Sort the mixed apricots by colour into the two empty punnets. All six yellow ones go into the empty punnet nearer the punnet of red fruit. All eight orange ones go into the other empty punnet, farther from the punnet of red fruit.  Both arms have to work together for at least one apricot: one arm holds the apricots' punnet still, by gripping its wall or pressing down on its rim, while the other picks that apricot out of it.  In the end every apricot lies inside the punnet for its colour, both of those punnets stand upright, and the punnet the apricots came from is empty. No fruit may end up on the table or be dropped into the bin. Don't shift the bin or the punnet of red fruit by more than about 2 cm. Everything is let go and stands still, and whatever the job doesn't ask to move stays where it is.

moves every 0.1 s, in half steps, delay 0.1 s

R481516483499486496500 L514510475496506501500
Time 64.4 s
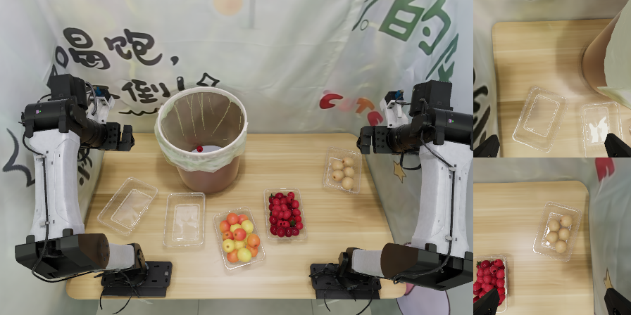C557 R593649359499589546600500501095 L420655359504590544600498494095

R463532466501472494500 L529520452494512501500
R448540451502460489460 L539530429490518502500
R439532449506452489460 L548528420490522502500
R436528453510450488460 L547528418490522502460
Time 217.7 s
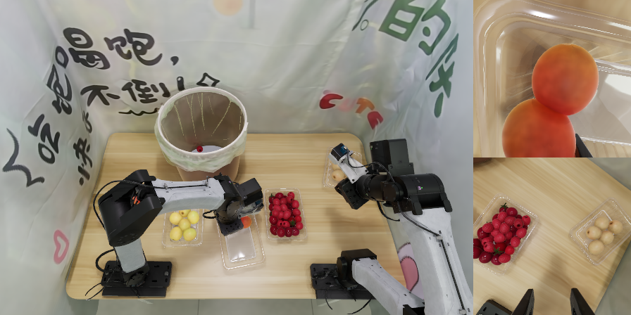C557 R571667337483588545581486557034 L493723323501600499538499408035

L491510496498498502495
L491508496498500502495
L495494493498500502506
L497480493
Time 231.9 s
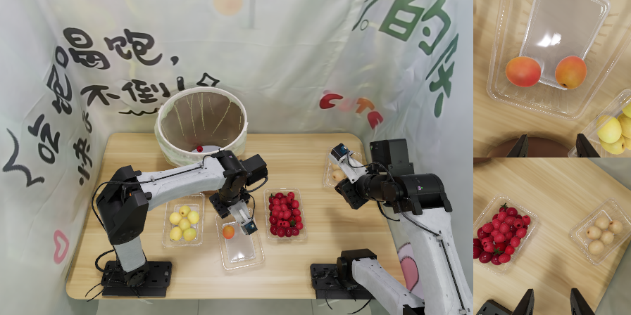C557 R571667337483588545581486557034 L494705331498600499415498447044

L521492494502510500500
L517492495502508500500
L513492495502506498500
L509490496500506498500
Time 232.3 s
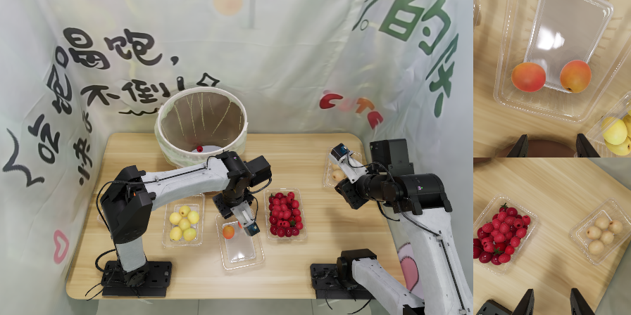C557 R571667337483588545581486557034 L496705331498600499414498450044

L509490496500506498500
L509490496
L507490497
L505492495
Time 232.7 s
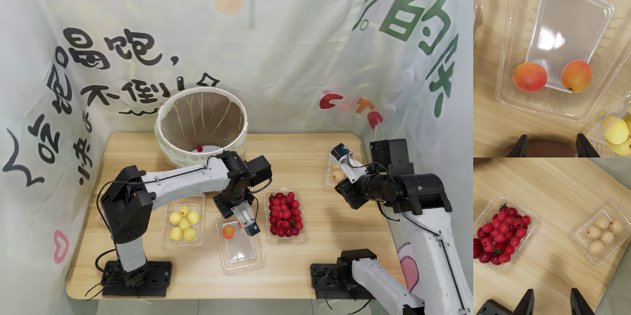C557 R571667337483588545581486557034 L497705331499600499413499450044

L503496493
L501498494
hold
hold
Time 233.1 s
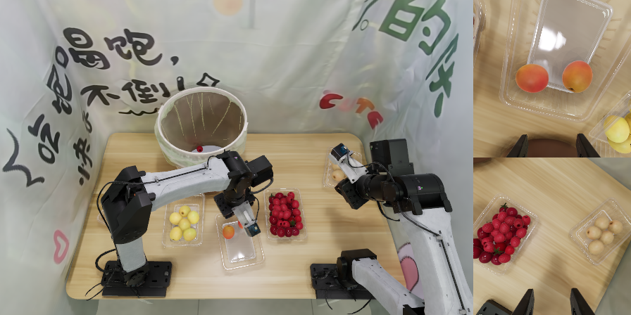C557 R571667337483588545581486557034 L497704331499600500412499452044

hold
L498502492500484500508
L495504487500470500508
L492506479500456500505
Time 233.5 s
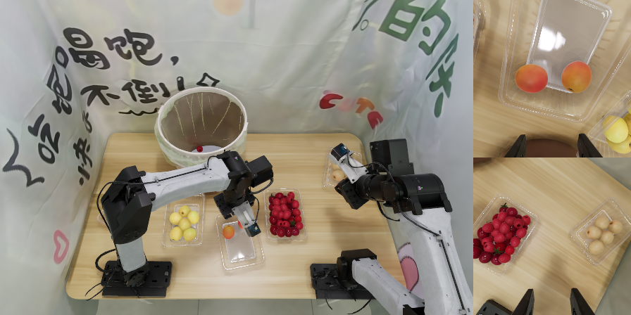C557 R571667337483588545581486557034 L497704330499600499413498450049

L485510476500448500500
L485506476502444498500
L488500480503442495500
L492496481505440493500
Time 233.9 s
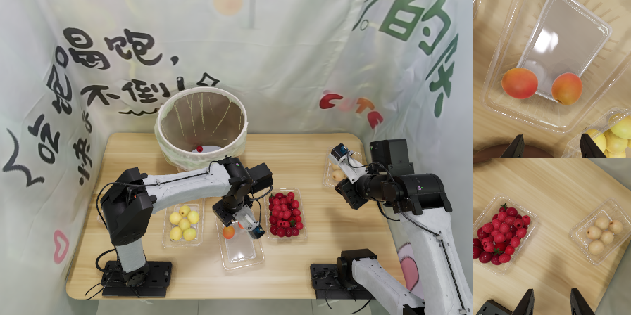C557 R571667337483588545581486557034 L495706326495600498426495433051

L492498481505440493500
L494504481505440493500
L495506483503440493500
L497510486505440493500
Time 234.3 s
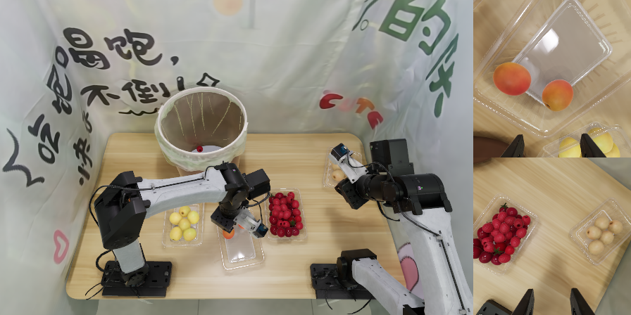C557 R571667337483588545581486557034 L493707322496600498446496416051

L498514490505440493500
L501516494505440493500
L504516499505440493500
L505534503505440493500
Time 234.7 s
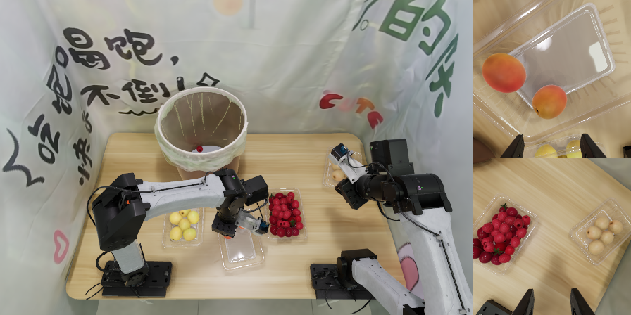C557 R571667337483588545581486557034 L492710320495600497470496405051

L505556503505444493500
L505568503505458493500
L509572504503474493500
L514560508505484493500
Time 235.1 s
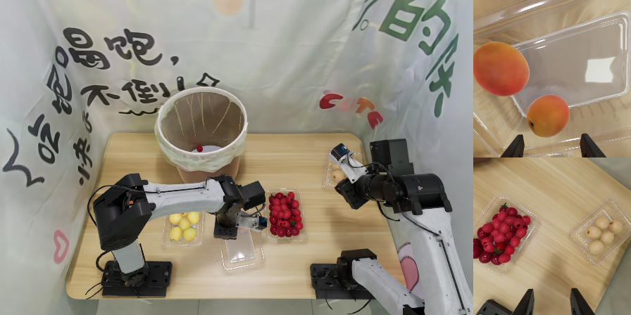C557 R571667337483588545581486557034 L492718319496600497492497400051

L514546508505490493500
L511528506505492493495
L509516504503494495495
L505510503503496495492
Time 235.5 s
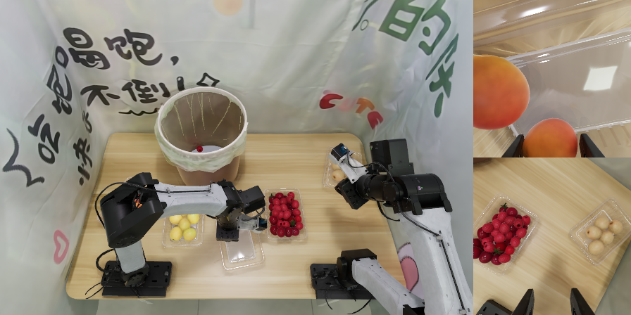C557 R571667337483588545581486557034 L493724319498600498496498400048

L500510502502496498492
L498510502502496498492
L498510500502496500492
L498506500502498500492
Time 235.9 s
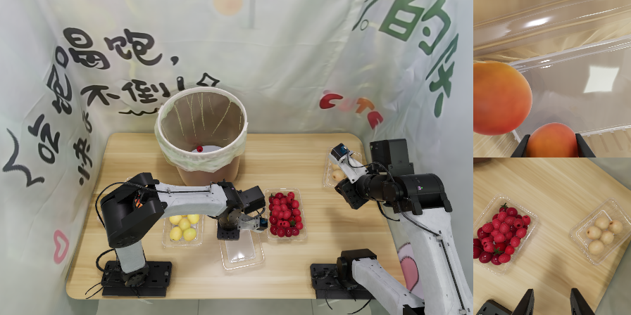C557 R571667337483588545581486557034 L493725319499600498497498400037

L498502502502498500492
L498502502502498500492
L498502502502500500495
L498502502500500500495
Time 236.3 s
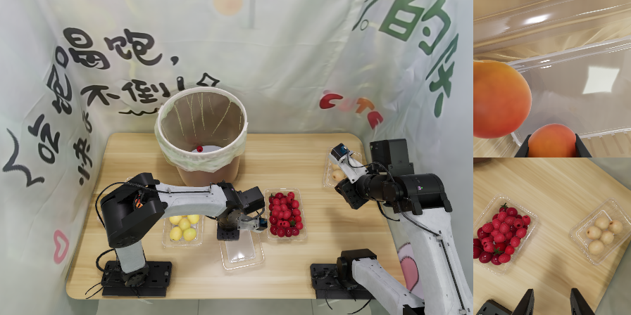C557 R571667337483588545581486557034 L493725319499600499498499400034

L505488503500500500506
L509474504
L507434507
L502398508
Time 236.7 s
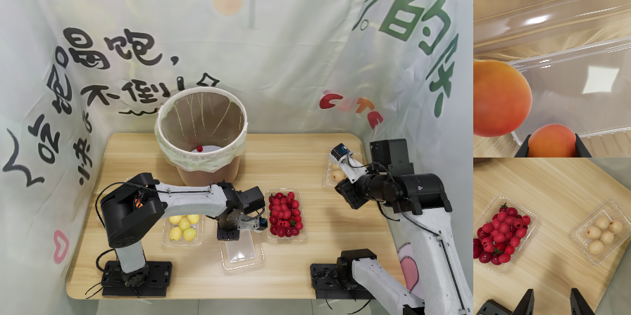C557 R571667337483588545581486557034 L494724319499600498498498400034

L476388515
L447392518
L405400524
L384402531
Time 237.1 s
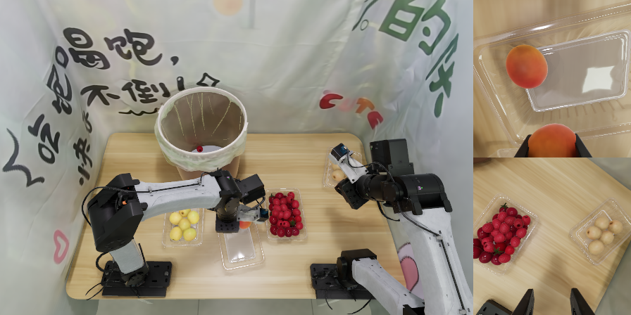C557 R571667337483588545581486557034 L492711322501600500499500400034

L388416511499504504500
L398434487501506504500
L403458470499508506500
L398476469499506506500
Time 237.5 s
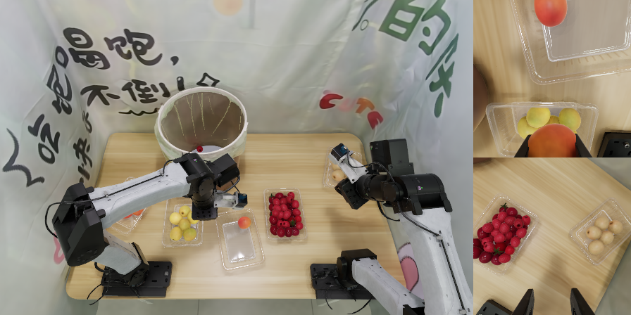C557 R571667337483588545581486557034 L477699325502600501501501400034

L396488477499502506500
L399496483501502506500
L402500490503502504500
L405502496
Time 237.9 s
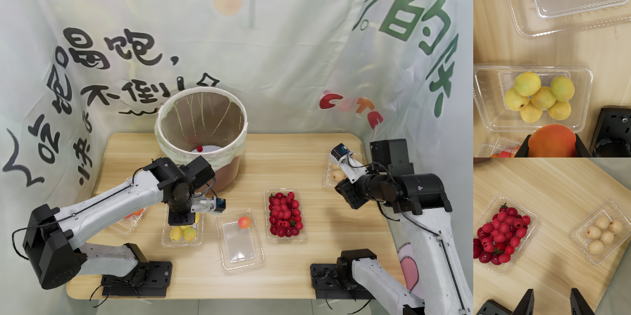C557 R571667337483588545581486557034 L462698321501600501503501400034

L406502508503504504500
L409502513503506504500
L413504525503508504500
L417506532503510504500
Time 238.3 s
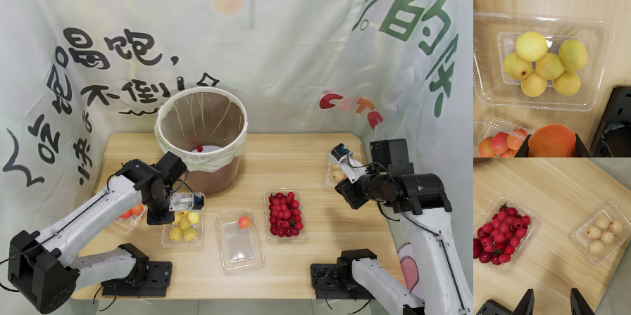C557 R571667337483588545581486557034 L447699323501600502509502400034

L425506545505512503500
L431506556507514503500
L439508565504514501500
L446506569506512501500
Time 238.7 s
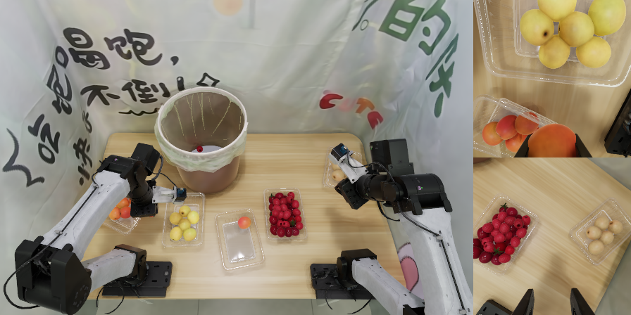C557 R571667337483588545581486557034 L435702330500600502512502401034

L466496555508512500500
L473488558512512500500
L474486556510510500500
L472488556508506500500
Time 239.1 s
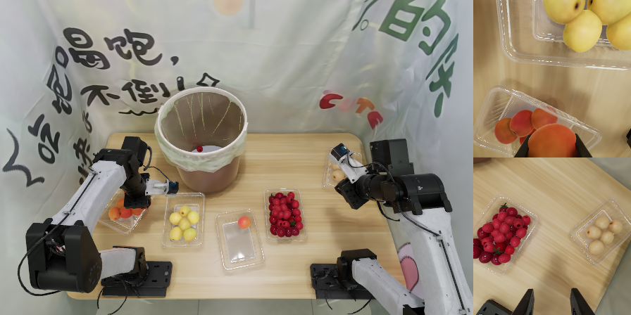C557 R571667337483588545581486557034 L428704337499600502509502400034

L478490545506506501500
L481488536508506500500
L480486532506504499500
L479486530506502499500
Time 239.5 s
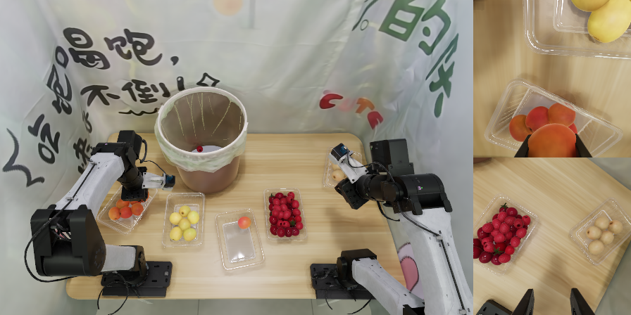C557 R571667337483588545581486557034 L425705343499600503509503400034

L483488528506504499500
L486488525506504499500
L488488523
L486486521
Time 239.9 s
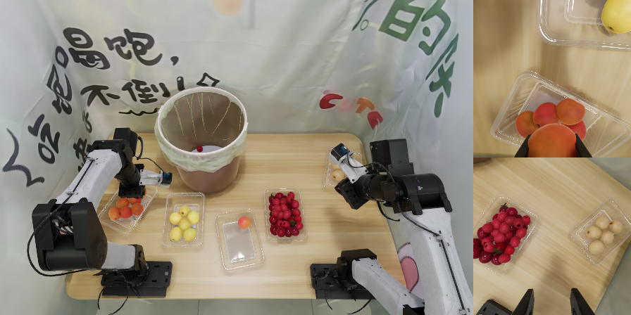C557 R571667337483588545581486557034 L423705345499600504509504400034

L485486519
L489486514
L492486512
L496486511
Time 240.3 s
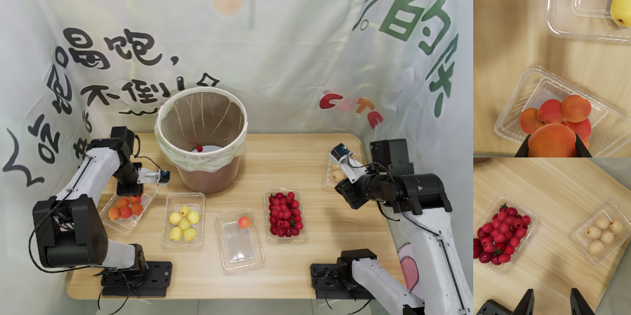C557 R571667337483588545581486557034 L421706347499600504509504400034

L498486511
L498486509
L498486509
L499488506
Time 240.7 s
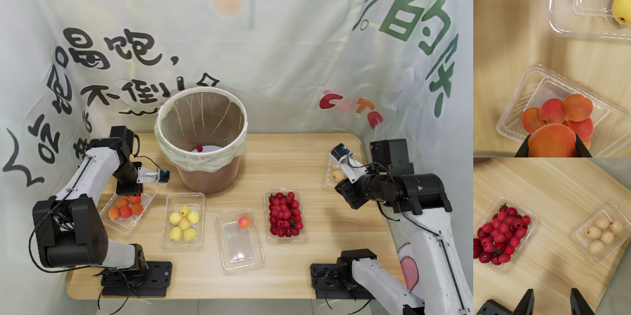C557 R571667337483588545581486557034 L420705347499600505508505400034

L500492502
L502496498
L501500496
L501500496
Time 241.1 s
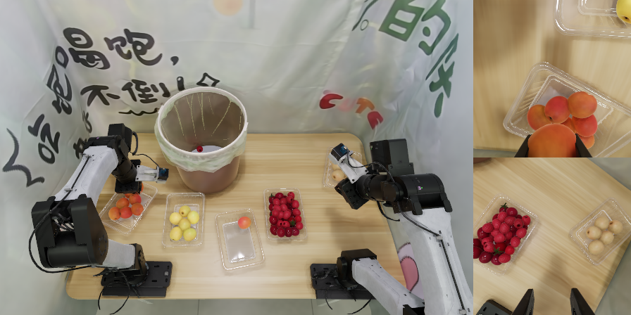C557 R571667337483588545581486557034 L420704349499600506507507400034

hold
hold
hold
hold
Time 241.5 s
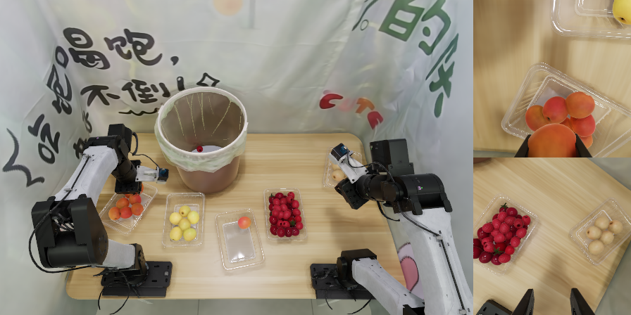C557 R571667337483588545581486557034 L420704348500600506507506400034

hold
L500526502504498501500
L499554506509498502500
L501578504511498502500
L500584508515498501500
L499564516517498503500
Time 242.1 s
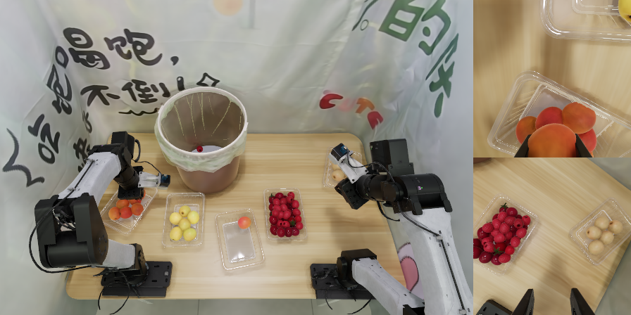C557 R571667337483588545581486557034 L421712346500600506507506400034

L498548523515498503500
L498536523513498502500
L497534517509498502500
L500526508504498501514
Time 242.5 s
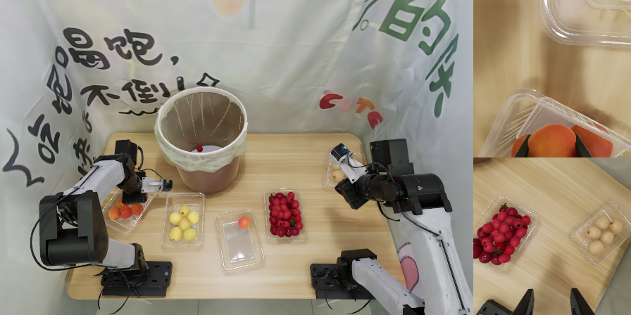C557 R571667337483588545581486557034 L420719348499599511507511401034

L501518504502498502509
L500510502
L500510498
L499510496
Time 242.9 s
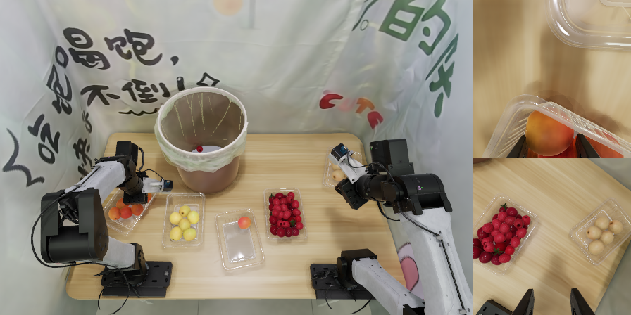C557 R571667337483588545581486557034 L420721349499599512507512401043

L499510496
L499508496
L502460491
L507412484
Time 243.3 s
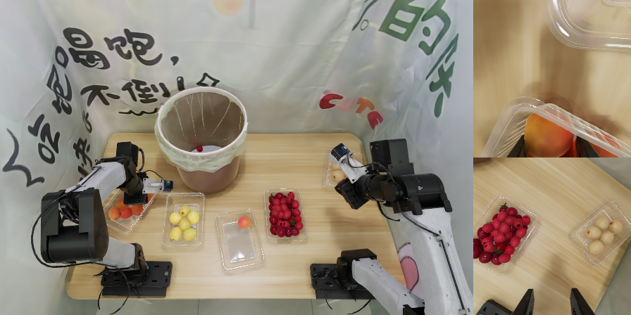C557 R571667337483588545581486557034 L420721349499599512508512401043

L523390461498492500500
L537388440500484500500
L555408404490472500500
L564422386484462499500
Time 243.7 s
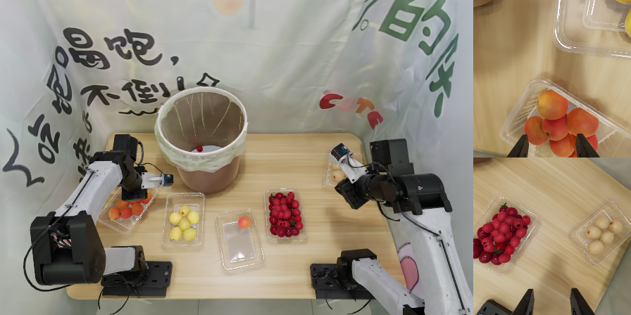C557 R571667337483588545581486557034 L425707345499599516512516402043

L564436398484458501500
L558450411488456502500
L555474424488456502500
L555488436490456502500
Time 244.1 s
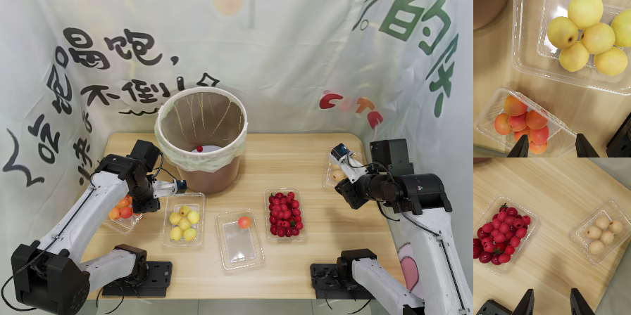C557 R571667337483588545581486557034 L438698331499600510523510403043

L560494452494456503500
L566496461498456502500
L572500472498456502500
L576498483502454500500
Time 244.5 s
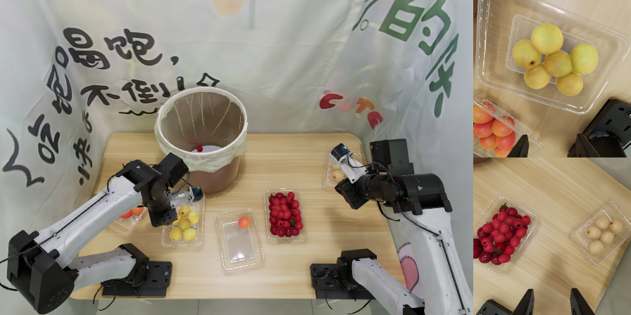C557 R571667337483588545581486557034 L450699322497600503536504407043

L580496495504456497500
L586494504505458495500
L590496511505460493500
L594496514505464493500
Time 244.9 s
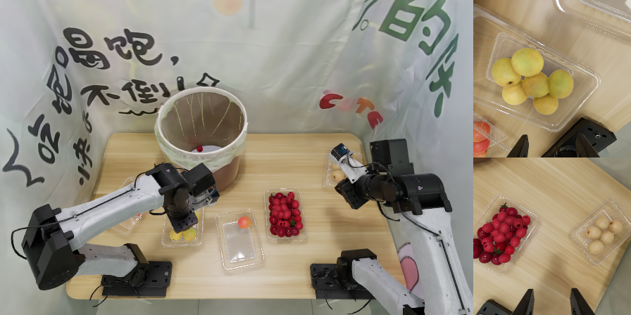C557 R571667337483588545581486557034 L462701319494600500551503414043

L595496516505466493500
L597496516504470491500
L595496518502470491500
L594496521502472491500
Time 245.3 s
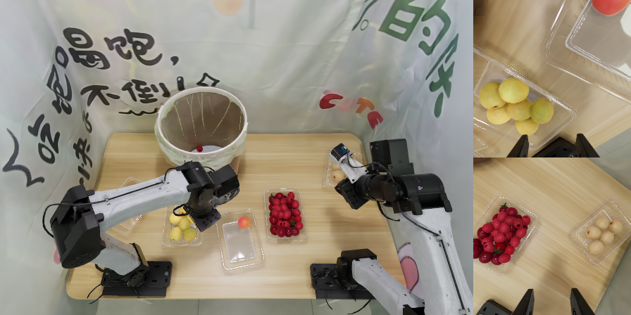C557 R571667337483588545581486557034 L477702320495600500563503423043

L594496523502474491500
L592496521503476493500
L566494516503482493500
L558494513501484496500
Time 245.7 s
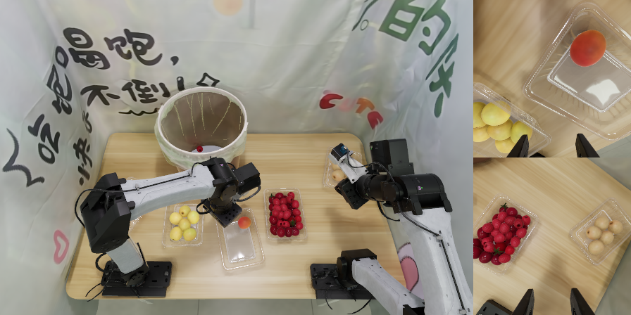C557 R571667337483588545581486557034 L491704323497600499572501431043

L549494513501486496500
L551494513502488498500
L540496509500492498500
L533494504
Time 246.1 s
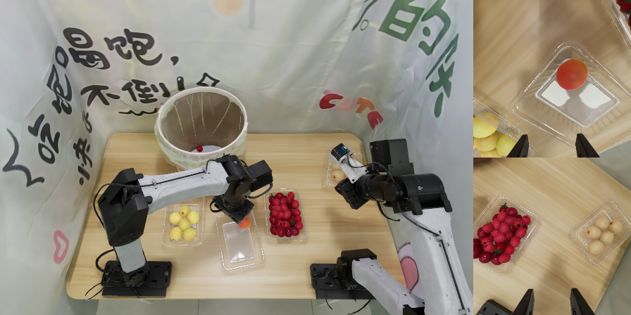C557 R571667337483588545581486557034 L499704326499600499577500436043

L529494503502496500500
L527492501
L524494499502498500500
L520494500
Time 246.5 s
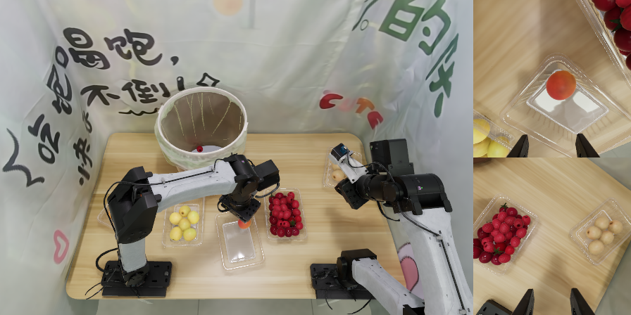C557 R571667337483588545581486557034 L503705326500600499579499438043

L518494501500498500500
L516494501
L514494499
L512494498
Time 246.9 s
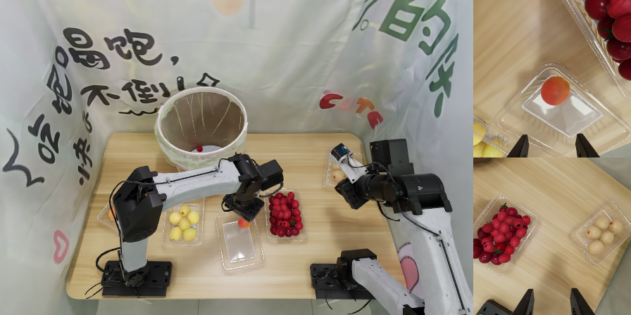C557 R571667337483588545581486557034 L506705327501600499580499440043

L507492497
L506492497
L504492497
L504492497
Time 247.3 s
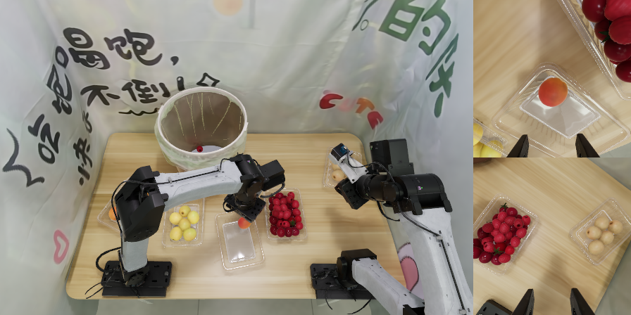C557 R571667337483588545581486557034 L507705327500600498580499440043

L504492499
L502494500
hold
hold
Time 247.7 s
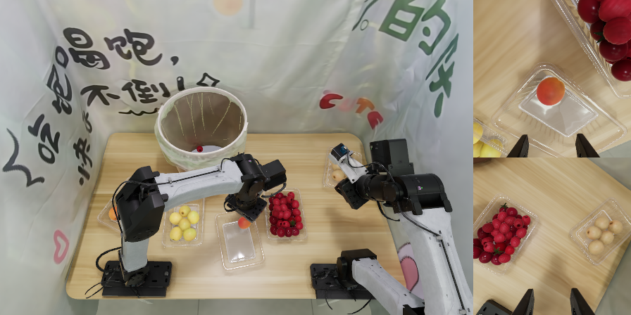C557 R571667337483588545581486557034 L507704326501600498580499439043

hold
hold
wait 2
L497526496
L493552493
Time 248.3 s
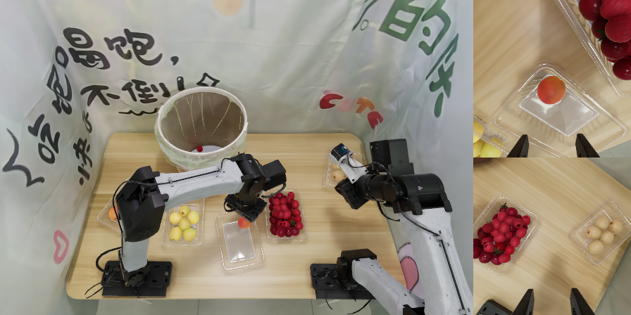C557 R571667337483588545581486557034 L507704326500600498580499439043

L491578494
L495586497
L507578505
L511574506503498495500
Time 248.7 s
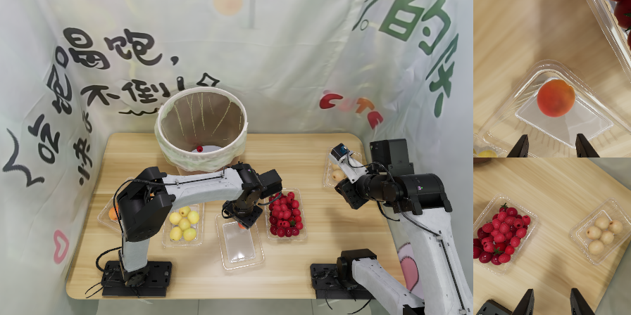C557 R571667337483588545581486557034 L505715324497600497579500439043

L511558506505498495500
L509546504503498495500
L505528505503498495495
L501516506504498497495
